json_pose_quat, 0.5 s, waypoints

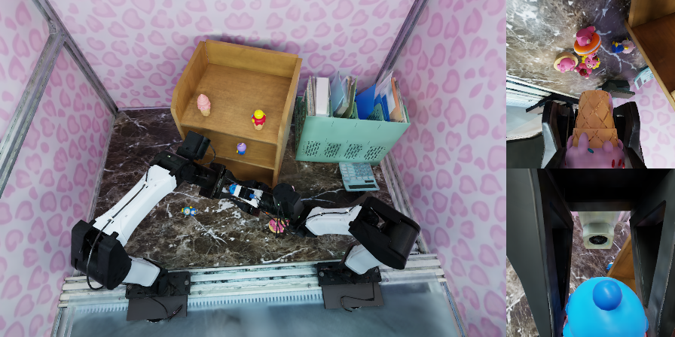R 243 42 169, 46 87 -18, 86 -39 33, 51. L 237 48 202, -6 -69 -72, 86 -40 31, 39. Camera -110 2 972, 47 -2 -88, -6 -100 -1
{"right": {"position": [0.243, 0.042, 0.169], "rotation": [0.232, -0.583, -0.500, -0.596], "gripper": 0.051}, "left": {"position": [0.237, 0.048, 0.202], "rotation": [0.310, 0.809, 0.454, -0.209], "gripper": 0.039}}

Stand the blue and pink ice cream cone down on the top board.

{"right": {"position": [0.244, 0.042, 0.170], "rotation": [0.231, -0.582, -0.499, -0.599], "gripper": 0.000}, "left": {"position": [0.236, 0.048, 0.202], "rotation": [0.308, 0.808, 0.455, -0.211], "gripper": 0.000}}
